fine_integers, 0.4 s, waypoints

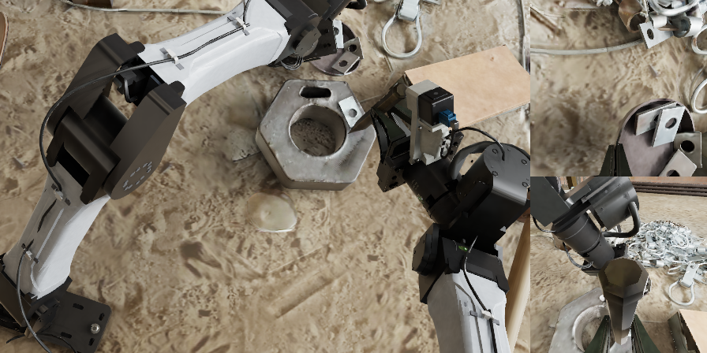R 359 -126 187, 71 65 -27, 68 -73 2, 20. L 492 1 65, 47 -10 -88, 40 -86 31, 4. Camera -2 4 851, 32 -2 -95, 30 -95 12
35882,-12554,18714,-20494,-8238,-15726,2014,49195,133,6501,27589,7058,6603,369

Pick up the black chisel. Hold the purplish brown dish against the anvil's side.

36506,-13194,18914,-20809,-8077,-16154,0,48563,141,6501,27520,7200,6507,0
